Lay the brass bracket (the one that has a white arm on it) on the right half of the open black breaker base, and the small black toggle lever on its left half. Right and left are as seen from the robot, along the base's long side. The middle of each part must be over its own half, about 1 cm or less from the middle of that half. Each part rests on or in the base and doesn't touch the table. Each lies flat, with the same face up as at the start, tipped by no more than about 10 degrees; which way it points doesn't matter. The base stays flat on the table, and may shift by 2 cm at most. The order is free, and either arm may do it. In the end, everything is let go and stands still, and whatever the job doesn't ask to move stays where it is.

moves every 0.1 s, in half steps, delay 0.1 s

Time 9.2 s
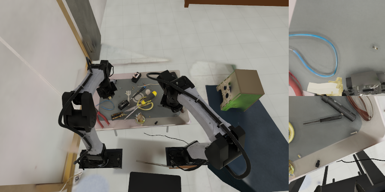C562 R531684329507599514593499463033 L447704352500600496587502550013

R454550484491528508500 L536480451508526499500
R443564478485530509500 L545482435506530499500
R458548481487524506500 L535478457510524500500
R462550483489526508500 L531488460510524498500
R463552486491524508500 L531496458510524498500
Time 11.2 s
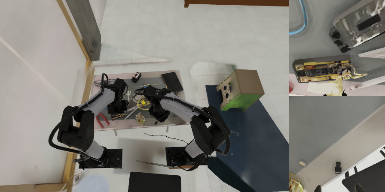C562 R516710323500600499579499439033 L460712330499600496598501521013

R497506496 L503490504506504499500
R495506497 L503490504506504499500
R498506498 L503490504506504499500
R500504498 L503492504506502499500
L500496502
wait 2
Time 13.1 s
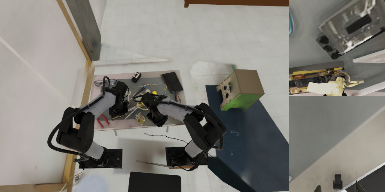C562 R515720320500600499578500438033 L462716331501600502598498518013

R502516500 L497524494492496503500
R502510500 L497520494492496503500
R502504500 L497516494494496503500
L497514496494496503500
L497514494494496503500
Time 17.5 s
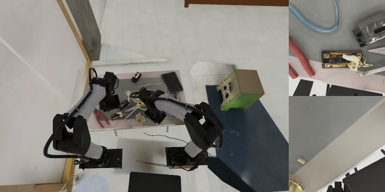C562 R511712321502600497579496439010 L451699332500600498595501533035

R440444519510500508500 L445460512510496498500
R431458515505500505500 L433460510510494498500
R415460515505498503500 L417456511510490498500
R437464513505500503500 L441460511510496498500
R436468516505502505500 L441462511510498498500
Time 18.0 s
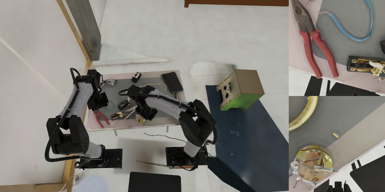C562 R500706323501600498581498441010 L439696332500600497591501541035

R430470515505502503500 L432462508508496499500
R412470518505500505500 L416460507508492499500
R435472512505500505500 L441470509506496499500
R437472513505500505500 L441474509504498499500
R430470515 L434476506502496500500
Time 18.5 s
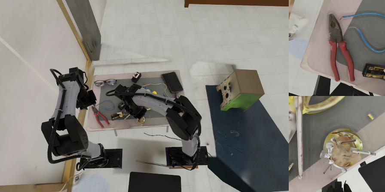C562 R486706325501600498581498442010 L424691333500600500588500548035

R411472516505498505500 L416470505504492499500
R435474510 L438476505504496499500
R437472510 L438476505504496499500
R431470513503500504500 L430474505504494499500
R411472516505500505500 L414470506504490499500
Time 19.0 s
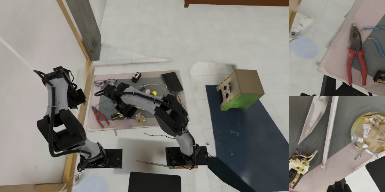C562 R475706326502600498582497443010 L412689333501600499584500553035

R435476510 L438476505504494499500
R439484509503500504500 L446478504504498501500
R441484511 L450478503502498500500
R433488512505498505500 L443476502504496501500
R444490506503498504500 L448480503504496501500
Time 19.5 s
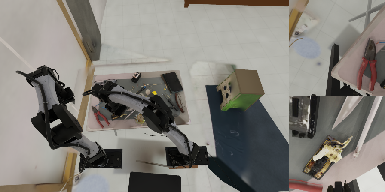C562 R460707329502600497583497444010 L398686333501600499580500560035

R460482503503498506500 L465482500
R472486505505500505500 L478484502
R482488503505500505500 L488488500
R484492503503500506500 L490488502
R486496503 L490488500
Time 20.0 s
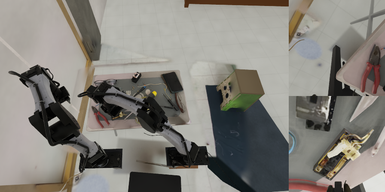C562 R455710329503600497583496445010 L393685333501600499579500561035

R488498502 L490488500
R490502500 L494490501
R493506497 L498494500
R495506497
R497500494
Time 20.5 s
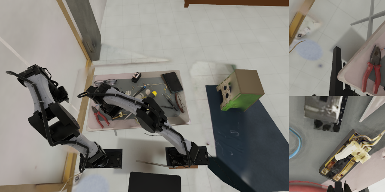C562 R453712330501600498583498445010 L392684333500600500579500561035

R497494494
R497490496
R497490496
R497490496
R498490498
R498492500
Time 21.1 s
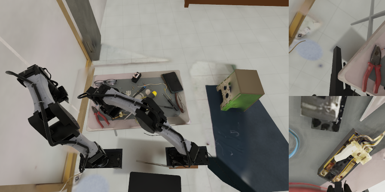C562 R452713329501600498583498445010 L392684333500600500579500561035

R498492502
R498492502
R498492502
R498492502
R498492502
R498492502
R498492502
R498492502
R496504499
R493512497
R495516495
R502524491
R506528491
R508528490
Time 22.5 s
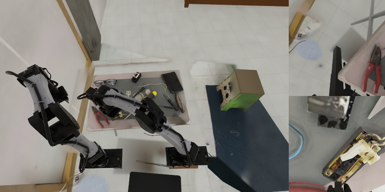C562 R451715329499600499583500445010 L392684333500600500579500561035

R507526493
R507524493
R507524493
R507518493
R507514493
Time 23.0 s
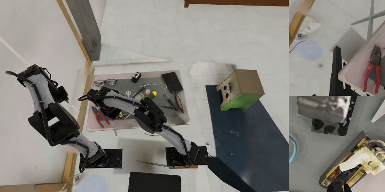C562 R451718329500600499583500445010 L392684333500600500579500561035

R507512493
R507512493
R505510493
R507510493
R505510495
R504506497
hold
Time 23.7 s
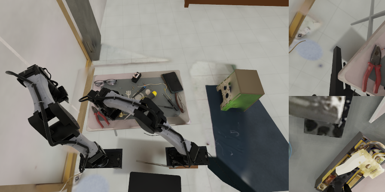C562 R452719328501600498583499445010 L392684333500600500579500561035

hold
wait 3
R502502498500500498532
R502502498500500498532
R496502503502500500519
R496502503
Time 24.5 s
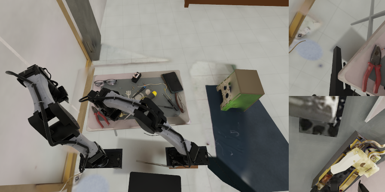C562 R452719328501600498583498445040 L392684333500600500579500561035

R498502502
R498502502
R499502504
R491494508503500504500
R482484511505500507500
R484448511503500506500
R486410511
R489390508506500511500
R487390508511500518500
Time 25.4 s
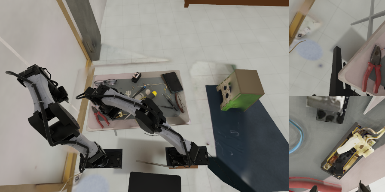C562 R450710329499600499583500445041 L392684333500600500579500561035

R497424505508500513500
R497432505508500513500
R495442505506500511500
R499454504506500509500
R498458502506500509500
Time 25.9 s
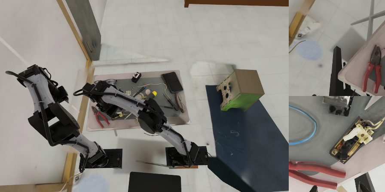C562 R449703329496600501583504445041 L392684333500600500579500561035

R500462502505500507500
R502468502503500506500
R502482502
R500496502
hold
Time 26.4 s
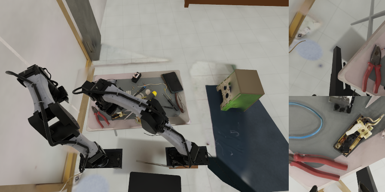C562 R449699329492600503583508445041 L392684333500600500579500561035

hold
hold
hold
hold
hold
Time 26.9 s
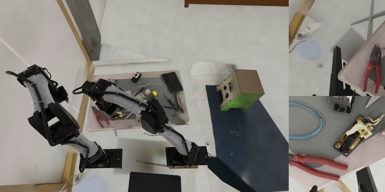C562 R449699329492600503583508445041 L392684333500600500579500561035

hold
hold
hold
hold
hold
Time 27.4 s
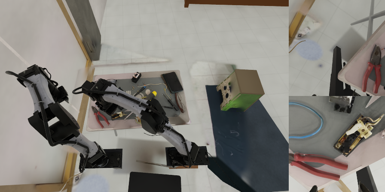C562 R449698329492600503583508445041 L392684333500600500579500561035

hold
hold
hold
hold
hold
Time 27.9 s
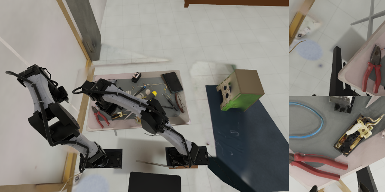C562 R449698330492600503583508445041 L392684333500600500579500561035

done
